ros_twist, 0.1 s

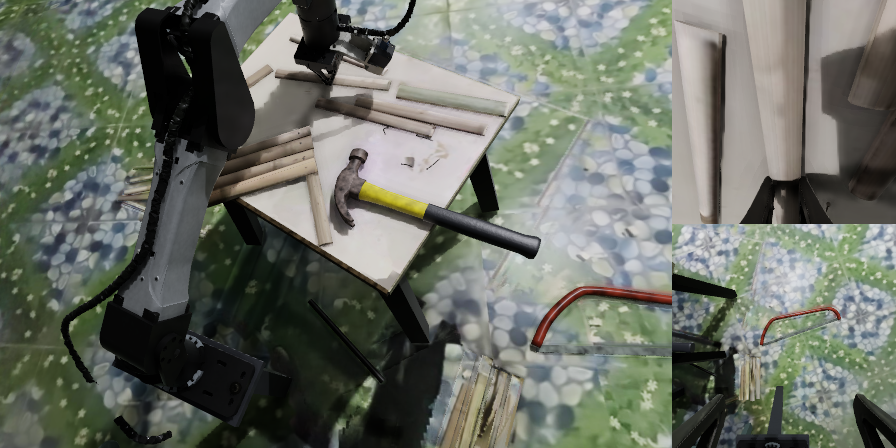R 278 -354 299, 46 0 -89, -1 -100 -1, 93. L 522 299 14, 6 8 -99, -100 -4 -6, 20. Camera 56 0 547, 33 30 -89, 36 -91 -17

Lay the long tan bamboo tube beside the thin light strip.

right_twist: {linear: {x: 0.000, y: 0.000, z: 0.000}, angular: {x: 0.00, y: 0.00, z: 0.00}}
right_gripper: {position: 0.093}
left_twist: {linear: {x: 0.044, y: 0.001, z: 0.238}, angular: {x: -0.03, y: -0.49, z: -0.02}}
left_gripper: {position: 0.000}
